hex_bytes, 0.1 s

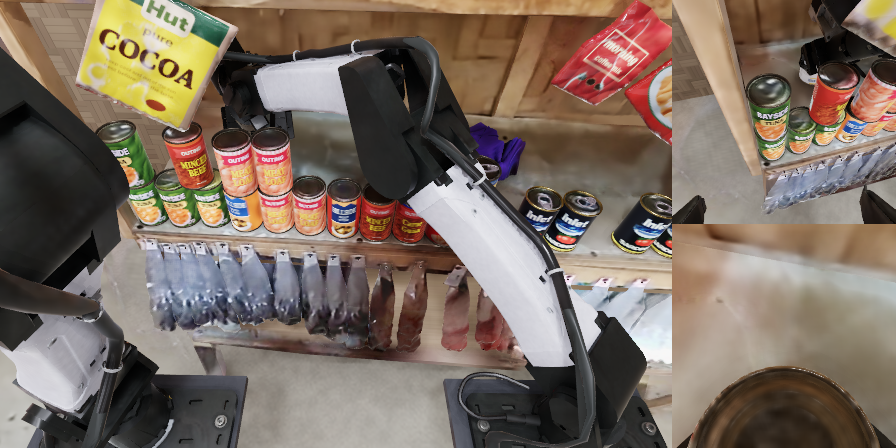R -146 438 644, -10 70 71, 99 -1 15, 76. L -337 272 338, 28 48 83, 95 -1 -31, 85. Camera 494, 0 74 67, 100 0 0

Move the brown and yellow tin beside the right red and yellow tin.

7F38017F27FC7E57F5531800800800800800800105
